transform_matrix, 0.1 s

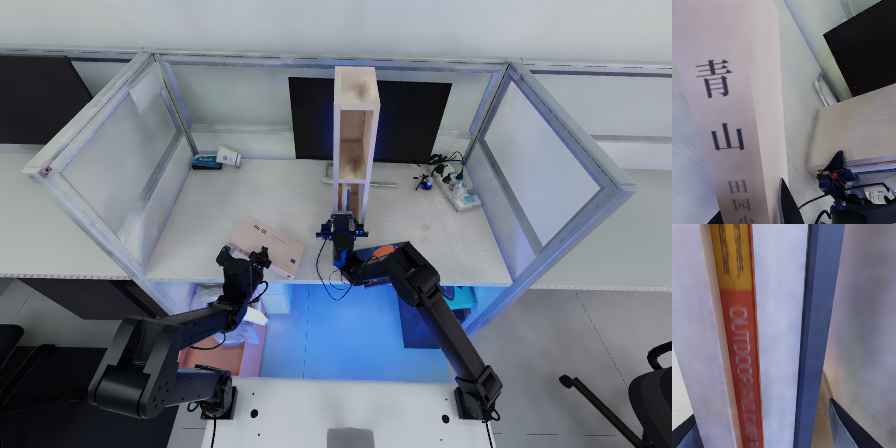R 550 8 83, 100 -1 -3, -1 -100 4, 70. L 359 245 129, 92 -10 -38, 28 -50 82, 19. Camera -124 45 863, 64 -2 -77, 0 -100 2
right matrix: 0.027 -0.007 1.000 0.550 0.035 -0.999 -0.008 0.008 0.999 0.035 -0.027 0.083; gripper: 0.070
left matrix: 0.275 0.284 0.919 0.359 0.861 -0.499 -0.104 0.245 0.429 0.819 -0.381 0.129; gripper: 0.019

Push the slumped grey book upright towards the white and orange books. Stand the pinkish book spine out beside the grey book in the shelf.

right matrix: 0.008 -0.006 1.000 0.513 0.018 -1.000 -0.006 0.008 1.000 0.018 -0.008 0.093; gripper: 0.069
left matrix: 0.218 0.183 0.959 0.368 0.826 -0.558 -0.082 0.231 0.520 0.809 -0.273 0.152; gripper: 0.000
